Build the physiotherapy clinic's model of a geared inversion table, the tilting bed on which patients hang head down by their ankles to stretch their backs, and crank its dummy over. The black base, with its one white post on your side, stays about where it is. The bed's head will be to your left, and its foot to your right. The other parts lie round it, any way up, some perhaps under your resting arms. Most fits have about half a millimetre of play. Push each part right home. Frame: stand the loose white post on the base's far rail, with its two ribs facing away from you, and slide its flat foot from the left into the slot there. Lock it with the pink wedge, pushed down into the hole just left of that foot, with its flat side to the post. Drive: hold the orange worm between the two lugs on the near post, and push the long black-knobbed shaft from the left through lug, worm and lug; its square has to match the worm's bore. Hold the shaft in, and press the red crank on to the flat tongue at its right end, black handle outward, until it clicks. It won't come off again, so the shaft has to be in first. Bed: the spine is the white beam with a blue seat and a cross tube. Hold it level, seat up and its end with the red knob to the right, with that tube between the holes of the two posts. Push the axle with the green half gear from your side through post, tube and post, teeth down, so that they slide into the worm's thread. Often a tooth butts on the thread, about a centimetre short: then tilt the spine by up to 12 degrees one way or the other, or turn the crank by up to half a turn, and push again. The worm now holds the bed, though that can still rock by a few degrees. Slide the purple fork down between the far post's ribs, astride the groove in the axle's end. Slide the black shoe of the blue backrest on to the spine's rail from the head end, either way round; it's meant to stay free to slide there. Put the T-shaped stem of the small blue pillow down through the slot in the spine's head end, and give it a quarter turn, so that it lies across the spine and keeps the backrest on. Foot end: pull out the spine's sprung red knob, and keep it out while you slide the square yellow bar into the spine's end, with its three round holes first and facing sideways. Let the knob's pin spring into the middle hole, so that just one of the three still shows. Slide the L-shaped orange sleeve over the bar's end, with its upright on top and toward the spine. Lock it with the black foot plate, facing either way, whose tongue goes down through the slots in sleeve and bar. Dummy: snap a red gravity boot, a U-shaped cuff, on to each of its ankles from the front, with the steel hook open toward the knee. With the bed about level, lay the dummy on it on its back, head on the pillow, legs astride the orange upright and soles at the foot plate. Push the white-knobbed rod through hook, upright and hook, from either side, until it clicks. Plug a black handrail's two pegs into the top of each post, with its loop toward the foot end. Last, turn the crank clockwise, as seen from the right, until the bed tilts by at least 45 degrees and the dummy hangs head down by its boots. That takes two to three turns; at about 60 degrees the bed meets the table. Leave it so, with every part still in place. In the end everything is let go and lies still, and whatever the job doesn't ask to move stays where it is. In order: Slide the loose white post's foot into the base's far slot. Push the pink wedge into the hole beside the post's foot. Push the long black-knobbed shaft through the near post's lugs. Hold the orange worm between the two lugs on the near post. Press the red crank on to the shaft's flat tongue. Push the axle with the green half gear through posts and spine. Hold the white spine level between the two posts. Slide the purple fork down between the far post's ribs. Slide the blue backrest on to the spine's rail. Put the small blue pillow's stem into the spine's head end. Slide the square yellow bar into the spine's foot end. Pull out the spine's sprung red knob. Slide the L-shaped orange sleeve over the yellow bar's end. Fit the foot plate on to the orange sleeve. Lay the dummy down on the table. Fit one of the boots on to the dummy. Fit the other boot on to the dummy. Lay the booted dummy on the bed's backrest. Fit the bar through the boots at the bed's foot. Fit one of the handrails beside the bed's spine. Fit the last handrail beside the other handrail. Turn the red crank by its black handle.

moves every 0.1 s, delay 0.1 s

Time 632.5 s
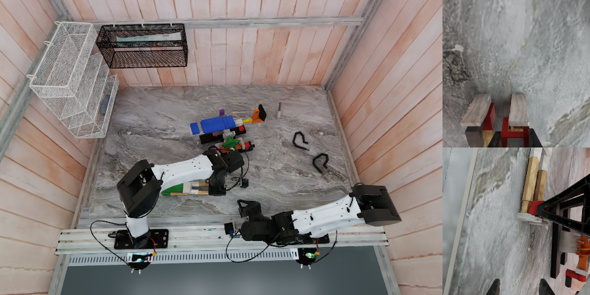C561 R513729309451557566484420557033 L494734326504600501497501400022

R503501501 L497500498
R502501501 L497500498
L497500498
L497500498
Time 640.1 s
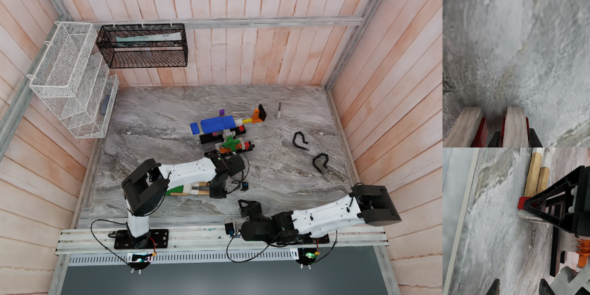C561 R514729309452557566482420557033 L493739325501600500497500400022

L493506496497499502490
L494508496497499502490
L494510496497500502490
L494510496498500502490
L494509496498500502490
L498504498499500501490
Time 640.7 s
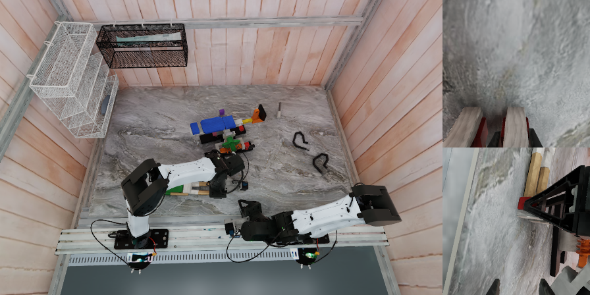C561 R514729309452557566482420557033 L493739325502600499498499400022

L502500500501500499490
L501500500
L501500501
hold
hold
L500500500500500500490
L499500500499500501490
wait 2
L499500500499500501514
L499500500499500501507
L499500500499500501506
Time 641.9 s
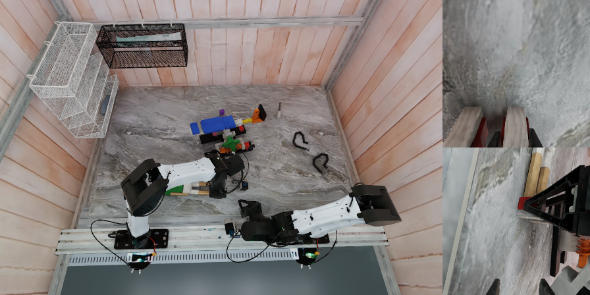C561 R514729309452557566482420557033 L494740325503600499498499400027

L499497500
L499494501
L500494501
L500494501
L499482501
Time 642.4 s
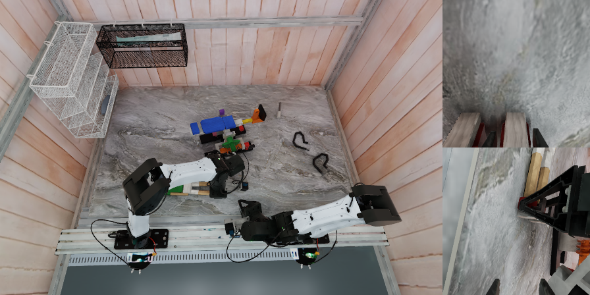C561 R514729309452557566482420557033 L494741325502600499498499400029

L498470500
L497458500500501499500
L494450499499501498500
L475453502494501493514
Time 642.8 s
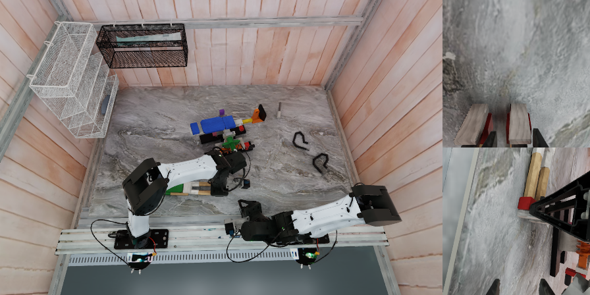C561 R514729309452557566482420557033 L495735325502600498498498400029

L458459506490501489514
R497492508501505504500 L443469508487502484526
R493484515501509507500 L440476504486504480519
R491472527502515511500 L448485499490507475528
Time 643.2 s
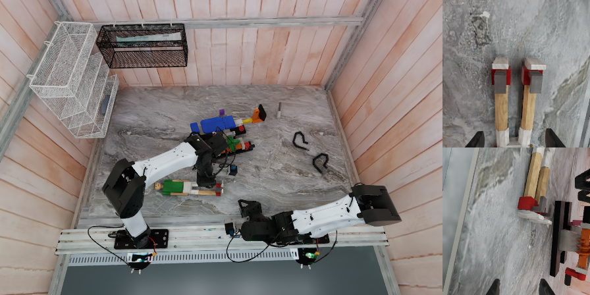C561 R514729310453557567483419557033 L482724331515598491502490400055

R489462536502519515500 L457489497494508471518
R497453547504522518500 L463495493499508468524
R505450554505524519500 L468499494503507466515
R517454556504525518500 L474504493507506466508
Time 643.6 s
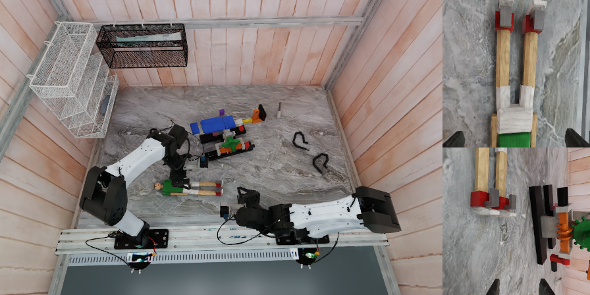C561 R513720322462551577503418556033 L463724333538591483501481402088

R523457555503524517500 L479505493511505467500
R534464551503523515500 L486505494514504470500
R540470548502522513500 L490504496517503473500
R548479541501521511505 L495501498518502477500
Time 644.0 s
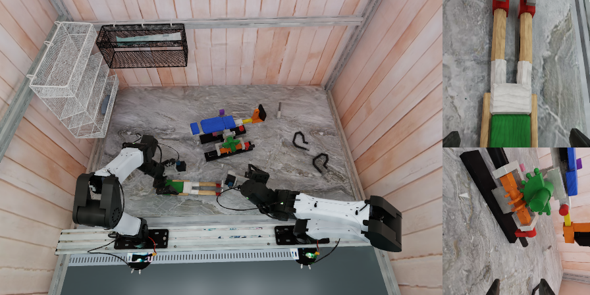C561 R524709340481544588531418548033 L452730330562578488499485401091

R551484536500521510505 L497500499517502480500
R554489531499521512500 L500497501514502487500
R555491527499521514500 L502497503510503494500
R552494527499520517500 L504497501506503497500
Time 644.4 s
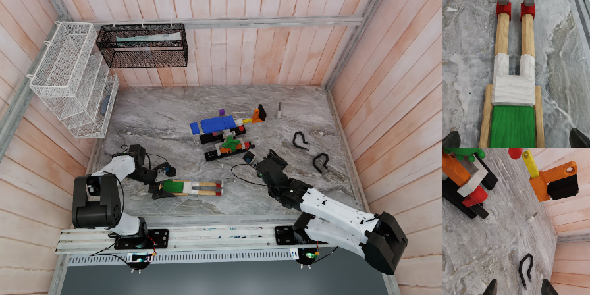C561 R545706353504544590550421536037 L449733330573568497499497400091

R549496527500520519500 L504496499503502498500
R544497532501520523500 L503496497501501497500
R540497537503520526500 L503496496
R528496546505517529500 L504496496
